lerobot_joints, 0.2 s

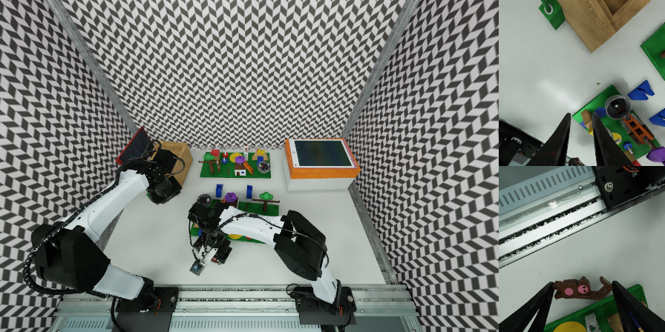R joints 63 117 91 -56 -24 -91, 122 96 73, -32 28 -91, 43 90 12, 77. L joints -12 93 79 -66 -10 -53, 326 266 153, 20 13 -97, 66 -75 4, 28. Camera -47 -54 795, 64 1 -77, 0 -100 -1
{"right_j1.pos": 63.2, "right_j2.pos": 117.5, "right_j3.pos": 90.6, "right_j4.pos": -55.9, "right_j5.pos": -23.8, "right_j6.pos": -91.2, "right_grip.pos": 84, "left_j1.pos": -11.8, "left_j2.pos": 92.6, "left_j3.pos": 79.2, "left_j4.pos": -65.9, "left_j5.pos": -10.3, "left_j6.pos": -53.0, "left_grip.pos": 31}

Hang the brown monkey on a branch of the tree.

{"right_j1.pos": 58.0, "right_j2.pos": 108.2, "right_j3.pos": 79.2, "right_j4.pos": -41.2, "right_j5.pos": -33.0, "right_j6.pos": -88.0, "right_grip.pos": 72, "left_j1.pos": -13.7, "left_j2.pos": 89.7, "left_j3.pos": 77.2, "left_j4.pos": -66.8, "left_j5.pos": -9.7, "left_j6.pos": -54.3, "left_grip.pos": 30}
